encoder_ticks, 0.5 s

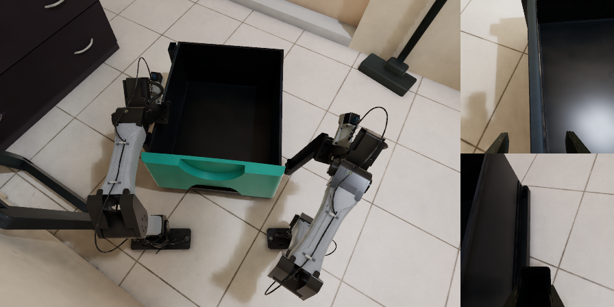R joints -34 47 62 -60 -30 -4, 226 -278 282, 79 8 -61, -14 -94 -30, 22. L joints 1 78 74 -43 6 9, 378 222 243, 68 -8 -73, -16 -99 -4, 50. Camera -179 -5 994, 46 0 -89, 0 -100 0
1667,2579,2754,1363,1706,1999,22,2059,2935,2886,1559,2111,2151,50

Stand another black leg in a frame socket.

1816,2851,2848,1624,1793,2132,0,2071,2964,3065,1400,2124,2123,55
